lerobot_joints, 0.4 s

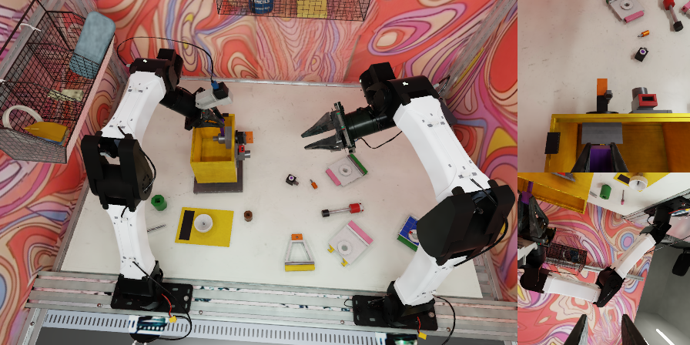R joints 15 105 105 -80 -68 85, 307 -58 289, -18 91 -38, -93 -29 -25, 26. L joints -3 121 115 -75 46 79, 432 165 177, 7 -71 -70, -100 -9 0, 15. Camera -87 24 853, 48 3 -88, 6 -100 0
{"right_j1.pos": 15.3, "right_j2.pos": 105.4, "right_j3.pos": 105.0, "right_j4.pos": -79.6, "right_j5.pos": -67.9, "right_j6.pos": 85.1, "right_grip.pos": 29, "left_j1.pos": -2.6, "left_j2.pos": 121.5, "left_j3.pos": 115.5, "left_j4.pos": -75.3, "left_j5.pos": 45.5, "left_j6.pos": 78.9, "left_grip.pos": 17}

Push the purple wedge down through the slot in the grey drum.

{"right_j1.pos": 15.3, "right_j2.pos": 105.4, "right_j3.pos": 105.0, "right_j4.pos": -79.6, "right_j5.pos": -67.9, "right_j6.pos": 85.1, "right_grip.pos": 29, "left_j1.pos": -2.8, "left_j2.pos": 120.9, "left_j3.pos": 113.7, "left_j4.pos": -73.7, "left_j5.pos": 44.9, "left_j6.pos": 78.3, "left_grip.pos": 0}
